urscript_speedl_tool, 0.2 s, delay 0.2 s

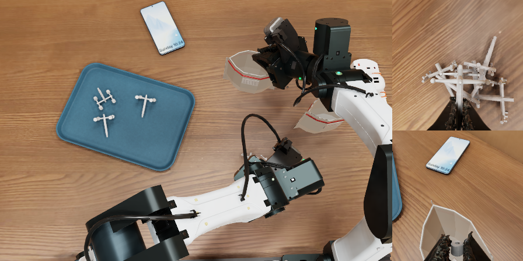R 146 751 434, -62 56 55, 67 1 75, 8. L 141 841 189, 6 89 45, 77 24 -59, 4. Camera 900, 0 95 32, 100 0 0

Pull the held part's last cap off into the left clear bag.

speedl(in_tool([0.000, 0.000, 0.000, 0.00, 0.00, 0.00]), a=5) # right
rq_move(173) # right
speedl(in_tool([-0.002, -0.001, 0.000, 0.00, 0.00, 0.00]), a=5) # left
rq_move(185) # left
